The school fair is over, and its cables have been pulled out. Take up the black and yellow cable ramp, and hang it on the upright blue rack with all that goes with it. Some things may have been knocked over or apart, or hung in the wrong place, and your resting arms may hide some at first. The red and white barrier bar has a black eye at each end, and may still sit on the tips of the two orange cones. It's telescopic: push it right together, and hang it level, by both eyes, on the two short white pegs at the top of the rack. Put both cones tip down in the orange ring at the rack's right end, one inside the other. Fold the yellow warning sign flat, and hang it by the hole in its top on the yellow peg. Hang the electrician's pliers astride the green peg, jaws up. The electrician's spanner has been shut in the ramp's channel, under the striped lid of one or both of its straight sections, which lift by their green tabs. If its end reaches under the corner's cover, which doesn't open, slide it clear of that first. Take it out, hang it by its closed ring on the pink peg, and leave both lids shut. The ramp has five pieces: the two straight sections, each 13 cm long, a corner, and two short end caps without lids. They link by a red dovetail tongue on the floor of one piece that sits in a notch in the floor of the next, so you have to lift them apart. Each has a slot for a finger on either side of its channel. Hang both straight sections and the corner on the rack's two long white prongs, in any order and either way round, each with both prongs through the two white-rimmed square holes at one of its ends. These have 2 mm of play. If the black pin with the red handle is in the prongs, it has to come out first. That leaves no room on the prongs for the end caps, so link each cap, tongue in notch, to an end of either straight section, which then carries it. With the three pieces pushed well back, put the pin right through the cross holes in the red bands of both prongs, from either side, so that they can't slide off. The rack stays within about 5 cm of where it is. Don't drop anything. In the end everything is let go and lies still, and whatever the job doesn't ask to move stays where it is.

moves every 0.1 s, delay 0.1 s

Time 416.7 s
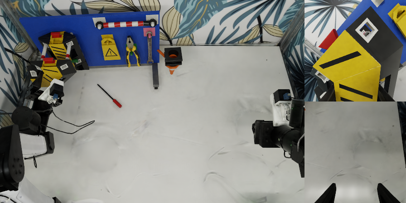C561 R578663317500582558600501499064 L408664368509486599569572504052

L500508505
L499508503
L499508502
L499508502
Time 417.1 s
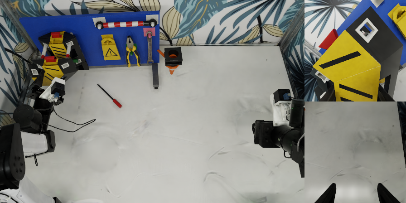C561 R578663317500582558600501499064 L408664369508486599569572504052

L499508502
L499506502
L500503501
hold
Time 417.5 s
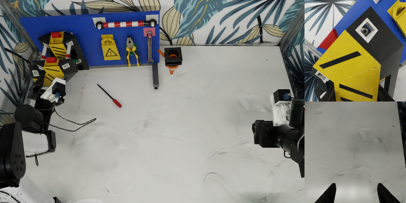C561 R578663317500582558600501499064 L408666369507488599570571504052

hold
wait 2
L500500502
L500501503
L500501504
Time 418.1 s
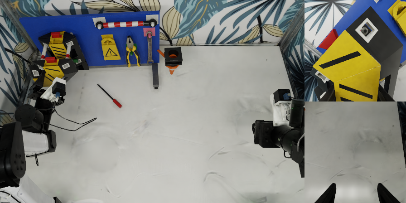C561 R578663317500582558600501499064 L408666370507488599570571504052

L500500504
L500499504
L500499505
L500500505
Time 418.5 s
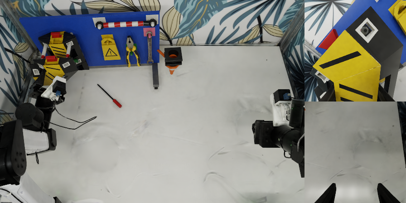C561 R578663317500582558600501499064 L408666371507487599570571504052

L500501505
L499502506
L499503507
L499502508
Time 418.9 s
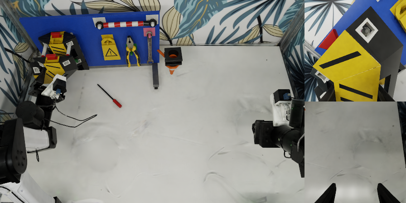C561 R578663317500582558600501499064 L408666373507487599570571504052

L499501509
L500500509
L500500509
L500500506
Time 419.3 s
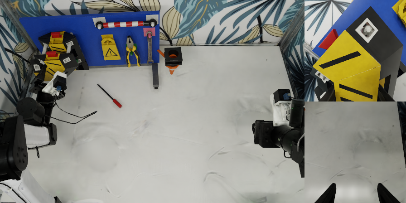C561 R578663317500582558600501499064 L408666376507487599570571504052

L500500503
hold
hold
hold
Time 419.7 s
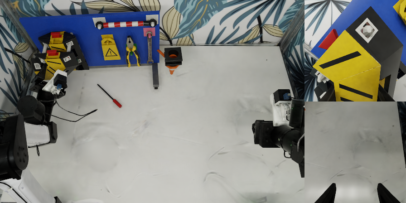C561 R578663317500582558600501499064 L408666377507487599570571504052

L499502505
L499503509499500500490
L499503513
L499503513
L499503513
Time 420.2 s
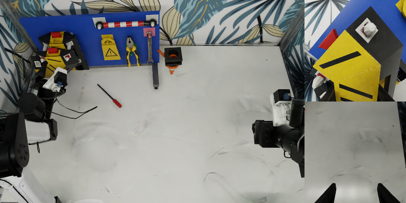C561 R578663317500582558600501499064 L407666380507487599570571504052

L499503511
L499503509
L500502508
L500501508500501500490
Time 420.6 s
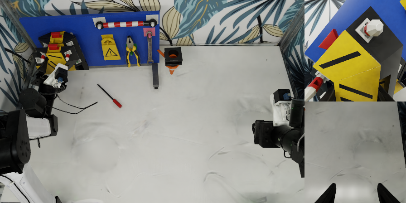C561 R578663317500582558600501499064 L407666384507487599570571504052

L500500508
L500500506
L500500503
hold
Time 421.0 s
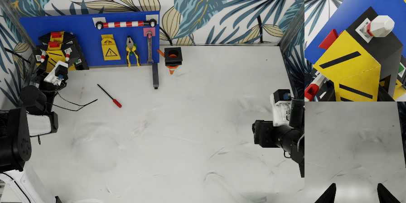C561 R578663317500582558600501499064 L407666386507487599570571504052

hold
hold
L501500500500501501514
L501500500500501501511
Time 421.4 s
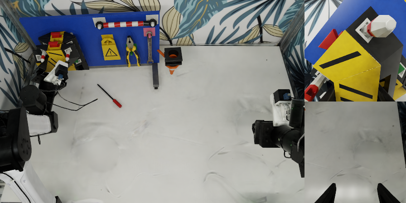C561 R578663317500582558600501499064 L407666386507487599570571504053

L502501500500501501508
L501497499
L500497499
L500497499
L500497499
L500497499
L500497499
L500497499
L500497499
L500498499
L500498499
L500497499
L500498499
L500498499
L500498499
L500498499
L500498499
R486498514505501501500 L499496494502500500500
R472496528510503502500 L498495488
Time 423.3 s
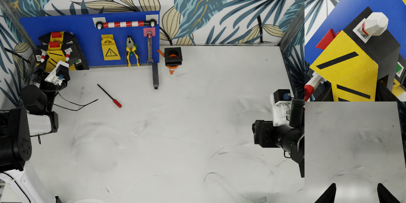C561 R577663317500582558600501499064 L408666386508488599570572503062

R446503535511496503500 L498495483503500500500
R433510536510492503500 L498496481
R426515534508489503495 L500496475501501500500
R424514534508488503495 L502497469501502500500
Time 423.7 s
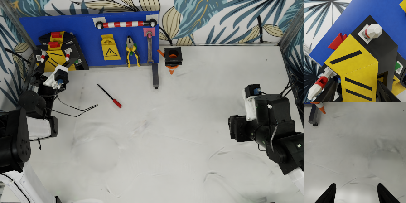C561 R555667325489579561599502515063 L407664380508483598568573507062

R425514533508488503494 L503516460491504490500
R425514532507488503500 L503534455482505481500
R424513531507487504500 L499544451472506467500
R422509531507486504500 L495550450465505456500
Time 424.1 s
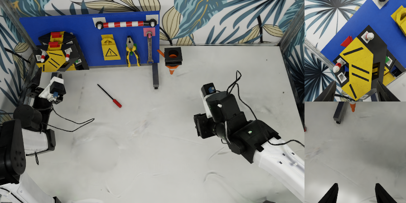C561 R531677332479580557594502533057 L407664366509485598574567503062

R421505532508486505495 L491544451463505448500
R420505531508485505495 L492540452462505444500
R420508530507484504495 L491531454466504446500
R420511527506483503500 L490526454469503448500
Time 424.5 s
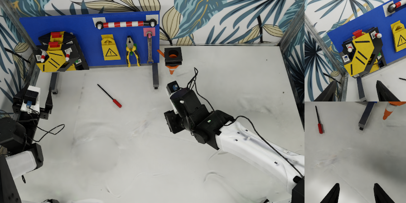C561 R507684340470578555588501547052 L401659351508497600594534493062

R420513525505482502500 L485515461478500460500
R420514523504481502500 L480507469485497472500
R422512525505483503500 L488515483486499479500
R423512526505485504500 L496522493487501483500
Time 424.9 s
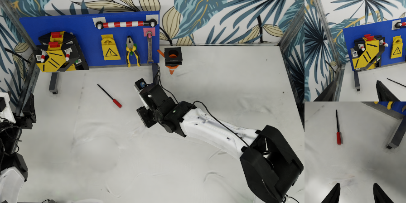C561 R483691349461577550579500561051 L393651340503499600599515497062

R437513524505489504495 L502528499487502485500
R450515521505492504495 L503529500488502486500
R470522517502495502500 L501527500488501488500
R481527515501497501500 L501526500489501488500
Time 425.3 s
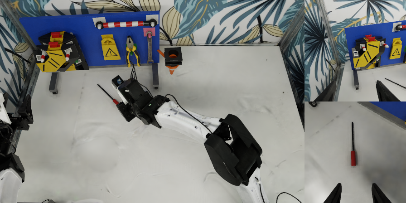C561 R467697356455574549574500567047 L393652340505502600599510495062

R488519510 L501525500490500490500
R492510507 L500521500491500492500
R493500505 L500517500493500494500
R493496506502499502500 L500513499494500496500
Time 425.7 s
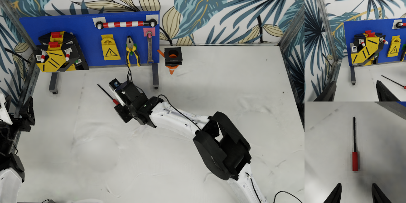C561 R465703357455576548573500568047 L393656340506507600600503494062

R493497505 L500508499497500497500
R494498505 L500503500
R496501503
R499504501
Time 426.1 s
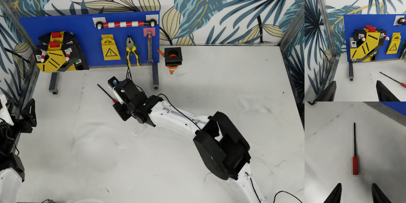C561 R464701358454574549573500568047 L393658340506510599600500494062

R499504500
hold
hold
hold
